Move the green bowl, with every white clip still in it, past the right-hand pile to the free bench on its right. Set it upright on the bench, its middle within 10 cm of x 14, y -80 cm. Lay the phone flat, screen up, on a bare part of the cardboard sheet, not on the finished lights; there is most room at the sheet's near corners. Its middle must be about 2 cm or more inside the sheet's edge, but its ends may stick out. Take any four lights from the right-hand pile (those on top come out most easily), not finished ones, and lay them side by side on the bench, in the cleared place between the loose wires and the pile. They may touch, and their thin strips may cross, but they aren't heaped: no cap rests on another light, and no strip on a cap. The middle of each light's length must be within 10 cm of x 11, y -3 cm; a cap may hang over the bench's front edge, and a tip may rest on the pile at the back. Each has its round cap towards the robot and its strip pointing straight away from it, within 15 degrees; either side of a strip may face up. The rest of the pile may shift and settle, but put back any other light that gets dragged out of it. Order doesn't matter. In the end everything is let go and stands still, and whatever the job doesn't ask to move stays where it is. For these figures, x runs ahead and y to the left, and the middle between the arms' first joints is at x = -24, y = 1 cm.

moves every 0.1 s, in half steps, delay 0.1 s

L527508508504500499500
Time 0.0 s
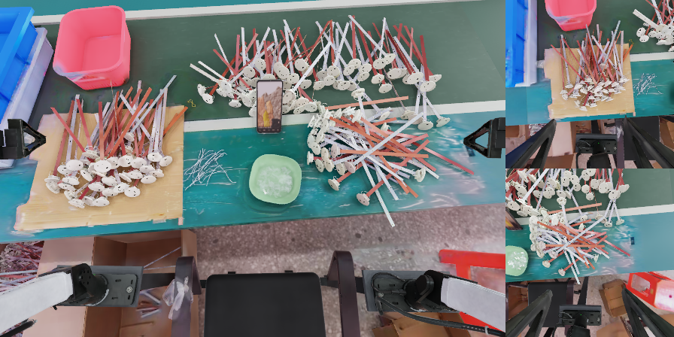C568 R608608308498590544600502499092 L385606309500589546600500501092

L555518516507500500500
L567518517510498500500
L567512512514494500500
L568510514516490501500
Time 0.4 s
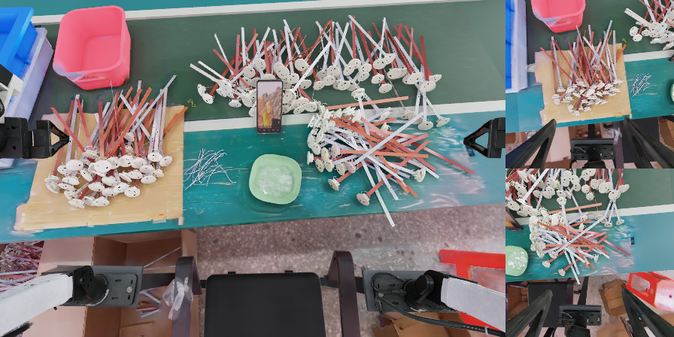C568 R608608308498590544600502499092 L395610312502588547600500497092

L571514514516490501500
L543508509512488499500
L538508510512488499500
L549506515514490500500
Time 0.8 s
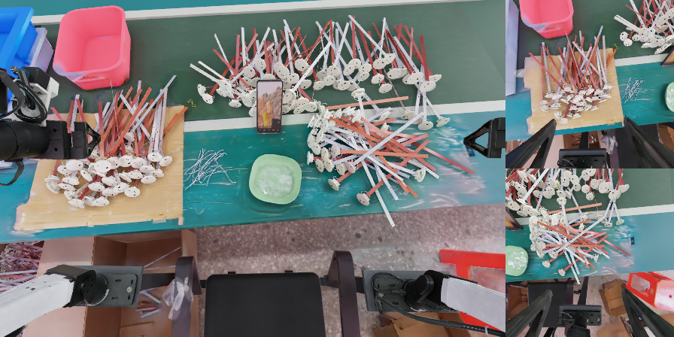C568 R608608308498590544600502499092 L406614314501585552600500497092

L569512518516492501500
L542508512513490501500
L542512515511490502500
L551516521513490501500
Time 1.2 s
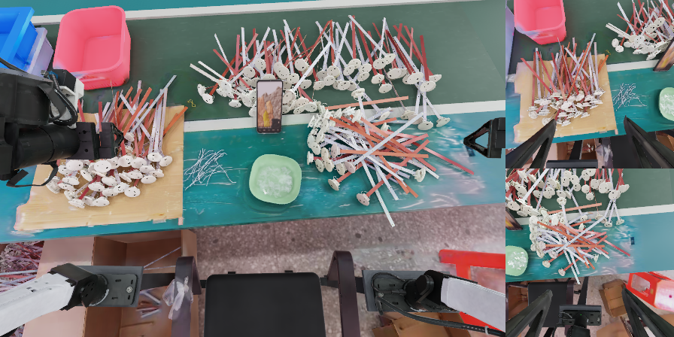C568 R608608308498590544600502499092 L417616317502582558600500497092

L569522523513494501500
L543516517508492502500
L543516517509490503500
L554514521514492503500
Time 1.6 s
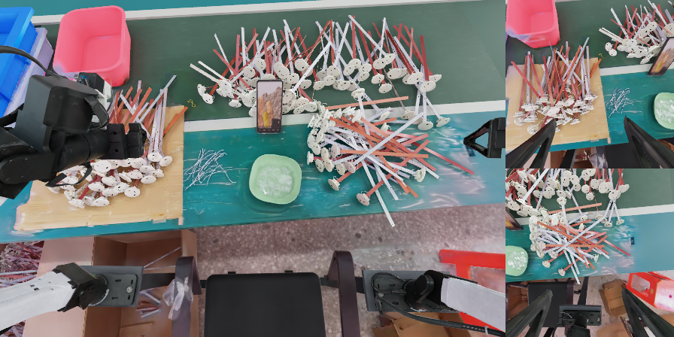C568 R608608308498590544600502499092 L427619319501579561600500498092

L570522524514494503500
L543518517509494503500
L543516517511492502500
L555512520514492500500
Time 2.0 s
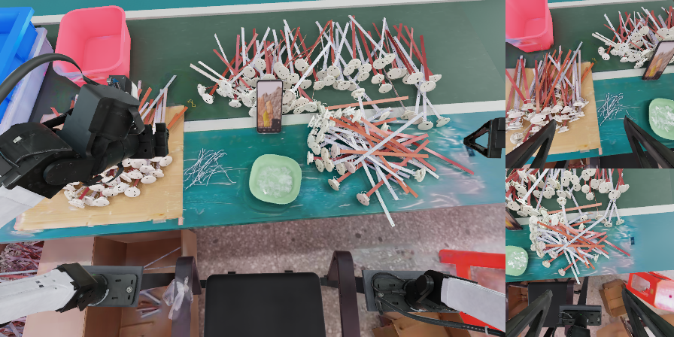C568 R608608308498590544600502499092 L437623323501576565600501498092

L574520522516494501500
L547514516511494502500
L547508519513494501500
L556504522516494499500
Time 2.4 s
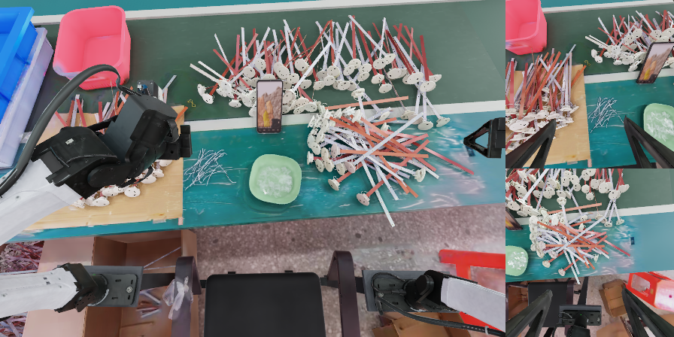C568 R608608308498590544600502499092 L447627325500573569600501499092

L576510525517496500500
L554500521514496500500
L556490525518496498500
L565482528521496495500
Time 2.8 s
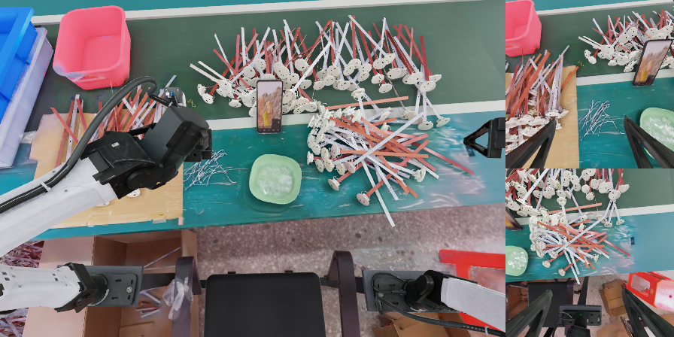C568 R608608308498590544600502499092 L456633327498570571600503499092

L584492530519496496500
L558494521513496498500
L558492524517496496500
L570486527521496495500
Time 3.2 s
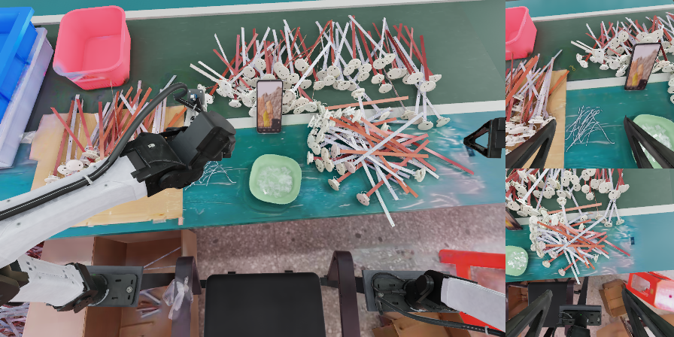C568 R608608308498590544600502499092 L467636330498566575600504499092

L586492530521496495500
L560494520516496499500
L558494521516496499500
L569488526518496495500
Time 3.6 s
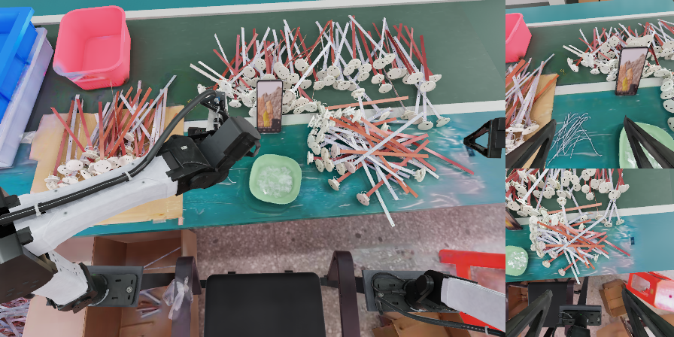C568 R608608308498590544600502499092 L477639333498562578600504500092

L586494530521498495500
L561496518515498497500
L556500522513498498500
L565498531517496496500
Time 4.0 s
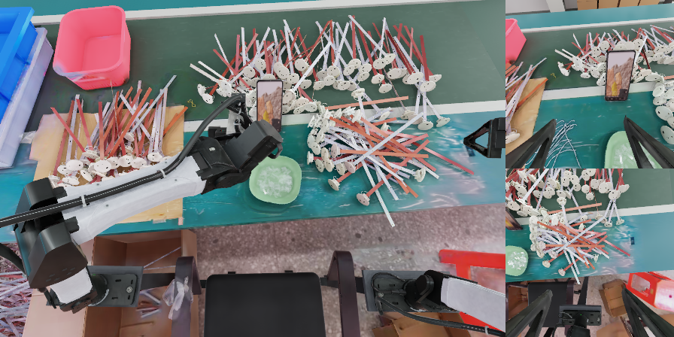C568 R608608308498590544600502499092 L487642337498558582600504500092

L579506538519496496500
L558508524513498498500
L549512529512498499500
L552508540512498496500
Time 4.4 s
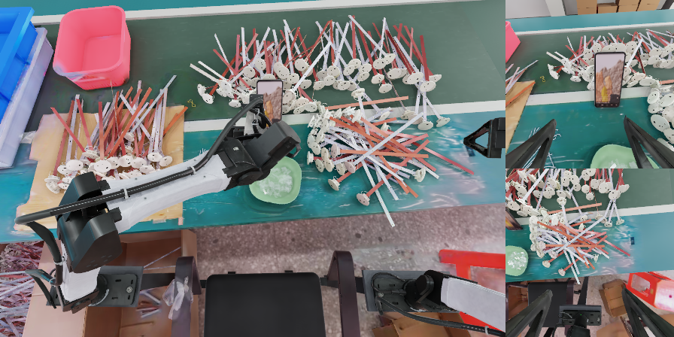C568 R608608308498590544600502499092 L496647341498554584600503501092

L555512547513498498500
L539516536511500502500
L527514535508500502500
L519504535508500502500
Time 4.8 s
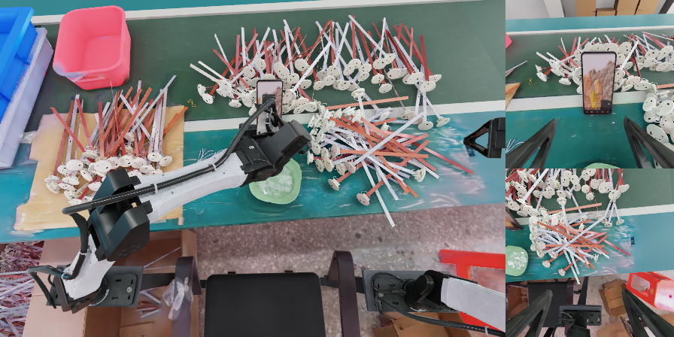C568 R608608308498590544600502499092 L504652347498551586600502501092

L519500535507500500500
L513502533506498501500
L507504532
L504502531
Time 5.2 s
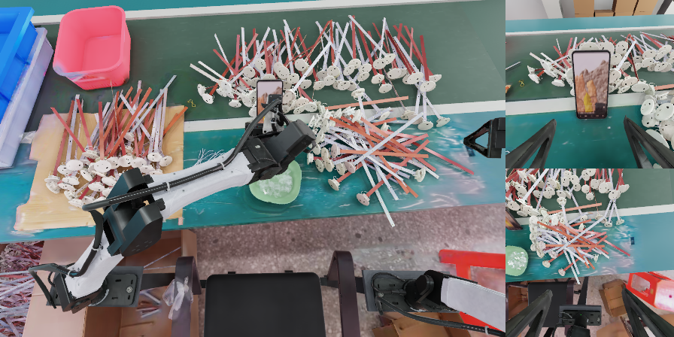C568 R608608308498590544600502499092 L508655349499550587600501500092

L503500529
L504500527
L504502527
L501502523
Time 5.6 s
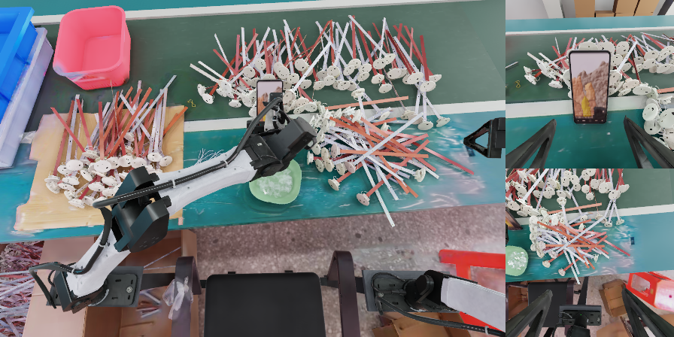C568 R608608308498590544600502499092 L508656352499549587600501501092

L501500519
L499496516
L500492514
L500492514
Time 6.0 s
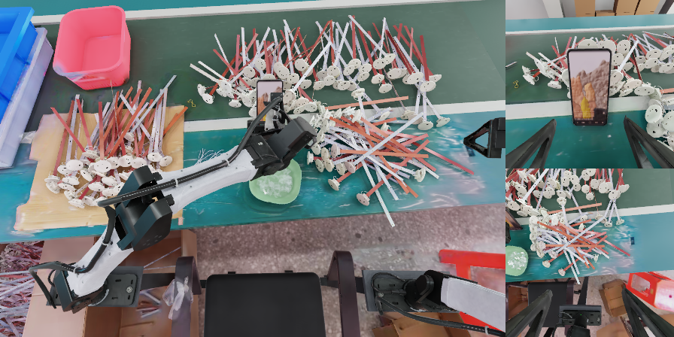C568 R608608308498590544600502499092 L508657353498549587600502501092

L500492514
L500492514
L500490514
L501494512
L500496507
hold
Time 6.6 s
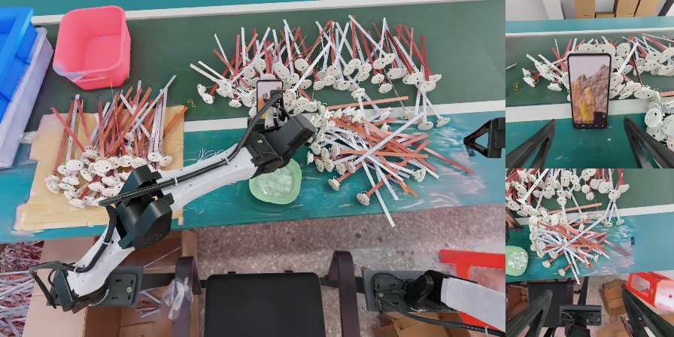C568 R608608308498590544600502499092 L509656354498549587600501501092

hold
hold
L498510526503500501500
L497518541
L494522541
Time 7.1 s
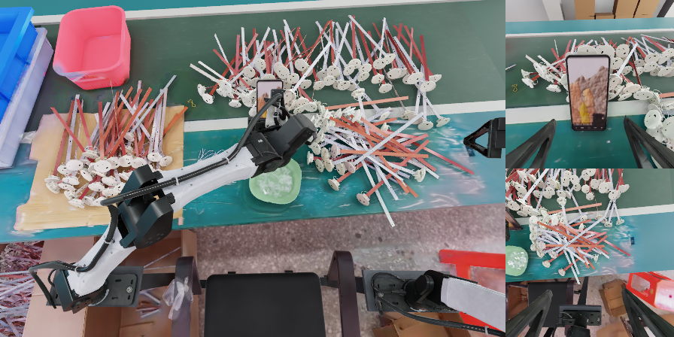C568 R608608308498590544600502499092 L509657356498548588600501501092

L494522538501500502500
L502512530
L507508527
L505506518
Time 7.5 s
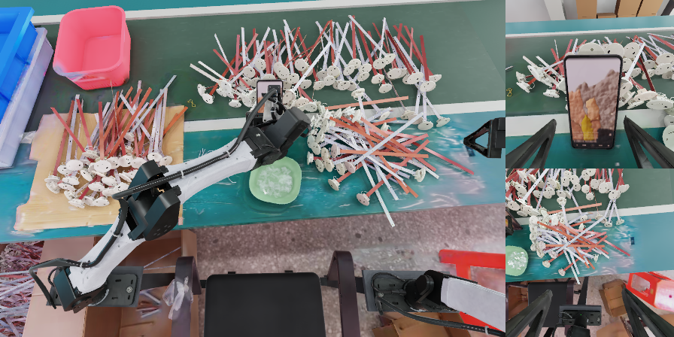C568 R608608308498590544600502499092 L507661362497547588600503502092

L504506517
L504506517
L505506518
L502508518
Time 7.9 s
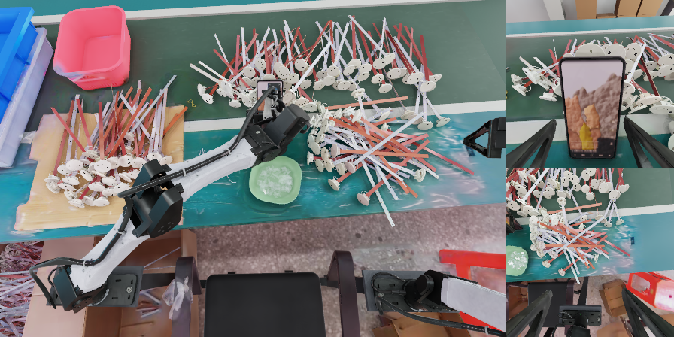C568 R608608308498590544600502499092 L508662365497547588600502502092

L502508518
L503508515
L501506509
L502506503
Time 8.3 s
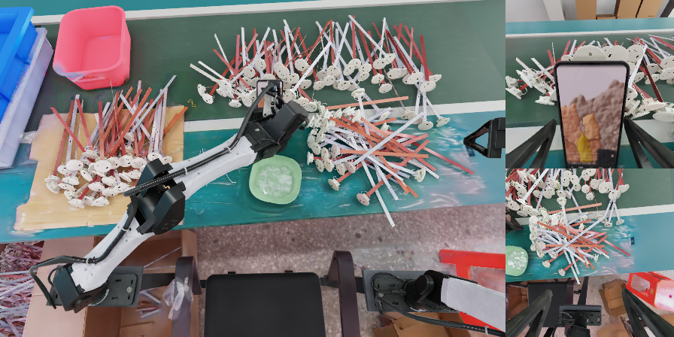C568 R608608308498590544600502499092 L508663368497547588600502502092

hold
hold
hold
hold
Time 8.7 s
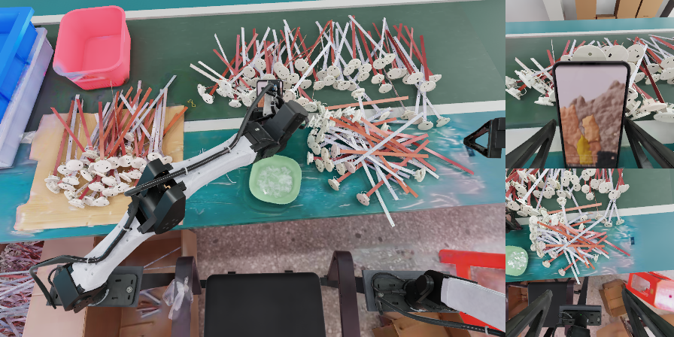C568 R608608308498590544600502499092 L508663368498547588600502502092

hold
hold
hold
hold
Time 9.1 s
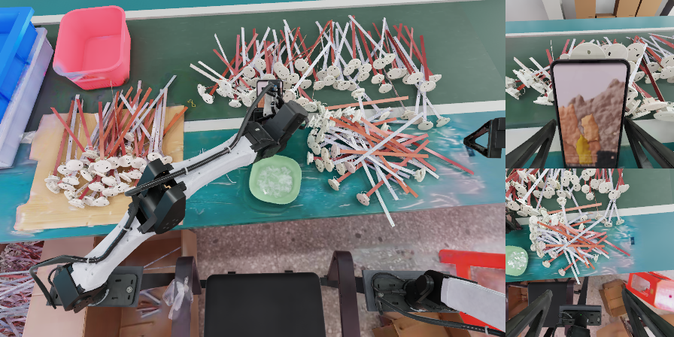C568 R608608308498590544600502499092 L508663368498547588600502501092

L500498500500500500468
L500500500500500500468
L498500501502500499482
L500500500502500499482
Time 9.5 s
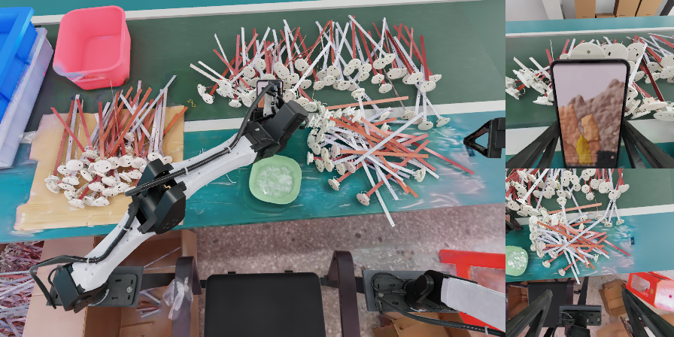C568 R608608308498590544600502499092 L508663368498547588600502501079

L497500499500500500482
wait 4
L496476488
L493454476
L485420457497504499490
L478388440494508499490
L470362431491516497490
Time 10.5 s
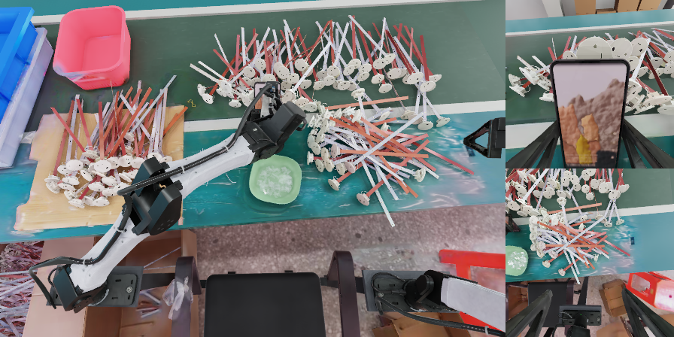C568 R608608308498590544600502499092 L505663365497551586600506500079

L485366454498514489490
L486356451497518485490
L476368444492524488490
L463378433485528493490
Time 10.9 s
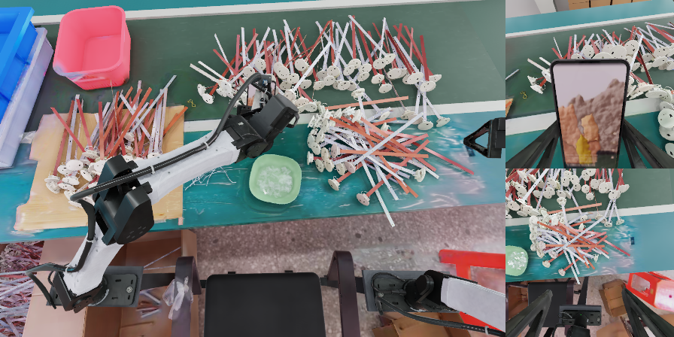C568 R608608308498590544600502499092 L500652357503558581599506492079

L482392452493522490490
L494410477502512489490
L497438492506504491490
L495456493504502495490
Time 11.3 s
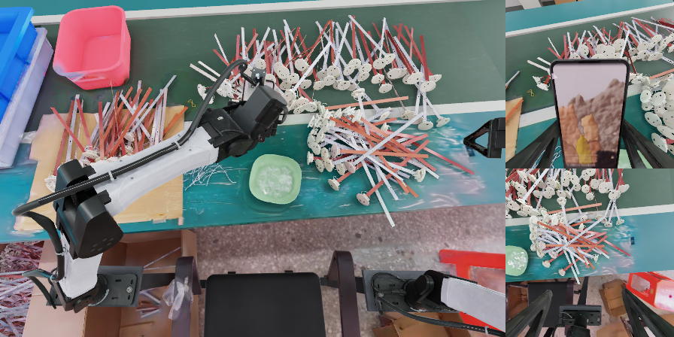C568 R608608308498590544600502499092 L497643350513564576598503481079

L494456495505500494490
L493452497505498494490
L493452497507498493490
L494448499507498493490
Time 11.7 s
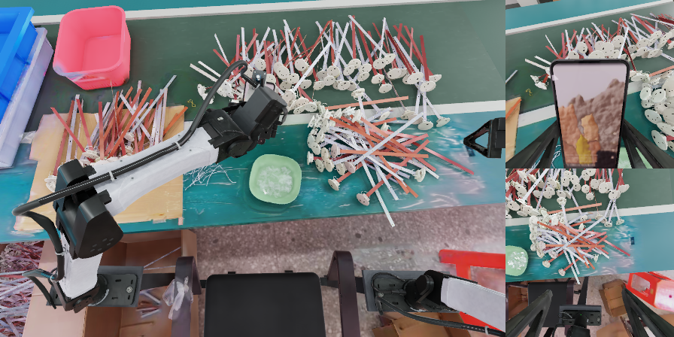C568 R608608308498590544600502499092 L498644350513565575598504480079

L494448499507498493490
L493446500507498493490
L493446500510498493490
L493446500510498493490
L494446499508498494490
L494444499509496492490
L496442501509496492490
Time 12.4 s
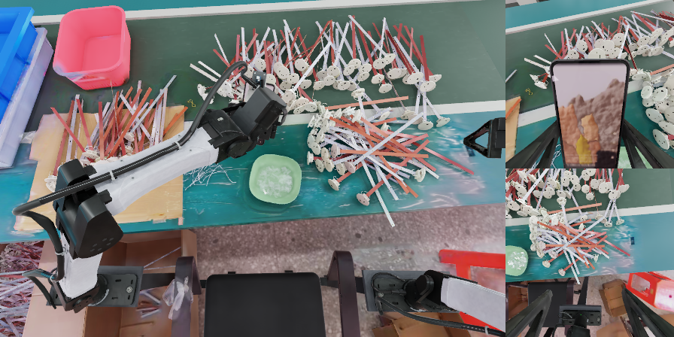C568 R608608308498590544600502499092 L497645349513565574598504479079

L496442501509496492490
L496442501509496492490
L496440501509496492490
L496442501509496492490
L497440502510496490490
L498440504510496490490
L497440502510496490490
L497440502510496490490
L497440502510496490490
L497440502510496490490
L479444483505510497490
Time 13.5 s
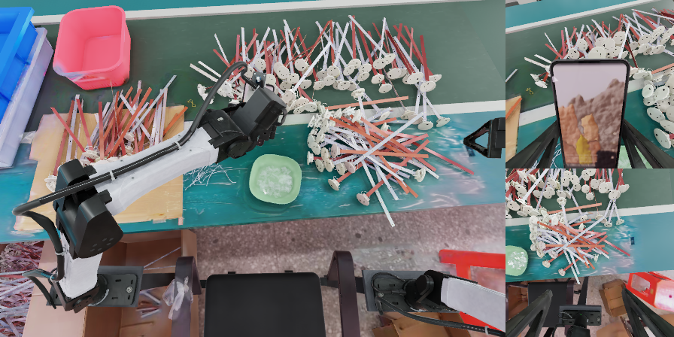C568 R608608308498590544600502499092 L497645349513566574598505479079

L461452464499522503490
L444472446492536510490
L442496440485544517490
L467514455486536515490
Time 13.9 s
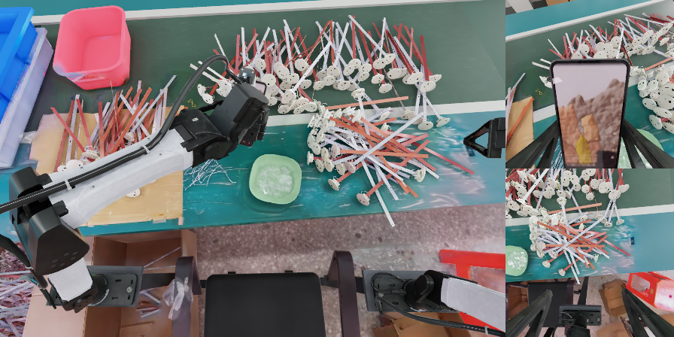C568 R608608308498590544600502499092 L489637344519566573595505471079

L472522452484540516490
L464530440481544518490
L470524450484536516490
L468514449486538515490
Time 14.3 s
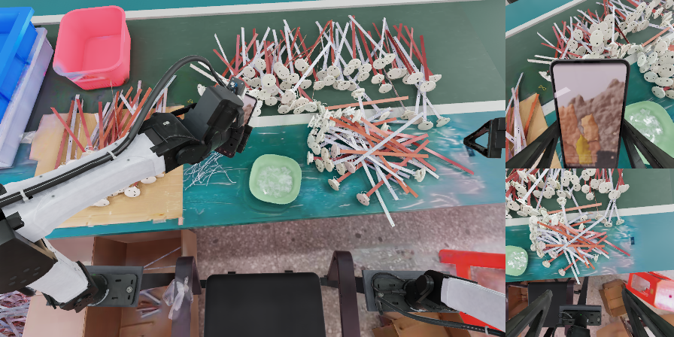C568 R608608308498590544600502499092 L482638337524573564588510454079

L462514441483544514490
L468520449485536513490
L468516449485540513490
L464522440483544514490
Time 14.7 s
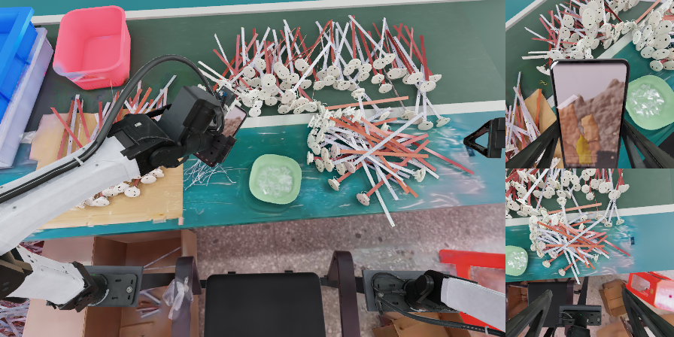C568 R608608308498590544600502499092 L474638330528579555580513441079

L470524446485538513490
L470518446484540511490
L464520437480546514490
L471522447484538511490
